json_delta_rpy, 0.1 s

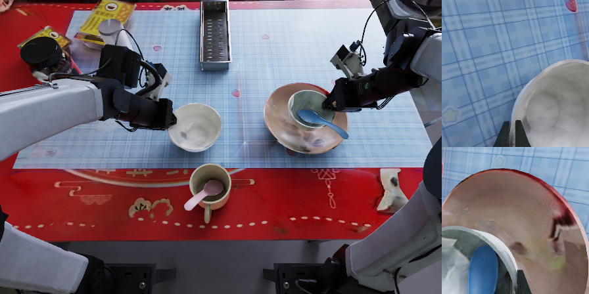R 392 -277 79, 27 38 -88, 22 -92 -33, 7. L 365 109 56, 32 -41 -85, -25 -91 34, 7. Camera 36 -18 578, 44 1 -90, 0 -100 -1

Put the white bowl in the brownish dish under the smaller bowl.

{"right": {"position": {"x": -0.8, "y": -9.7, "z": 2.5}, "rotation": {"roll": 0.4, "pitch": 0.5, "yaw": 0.2}, "grip": 0.00}, "left": {"rotation": {"roll": 0.1, "pitch": 0.1, "yaw": 0.2}, "grip": 0.00}}
